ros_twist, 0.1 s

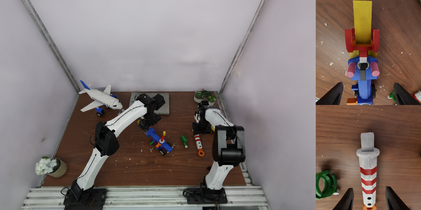R 328 -316 61, 3 1 -100, 6 -100 0, 49. L 345 -17 116, 5 -3 -100, 71 -70 5, 80. Camera -120 -53 896, 63 -1 -78, -1 -100 1

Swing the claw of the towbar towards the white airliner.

right_twist: {linear: {x: 0.000, y: 0.000, z: 0.000}, angular: {x: 0.00, y: 0.00, z: 0.00}}
right_gripper: {position: 0.050}
left_twist: {linear: {x: 0.000, y: 0.000, z: 0.000}, angular: {x: 0.00, y: 0.00, z: 0.00}}
left_gripper: {position: 0.079}
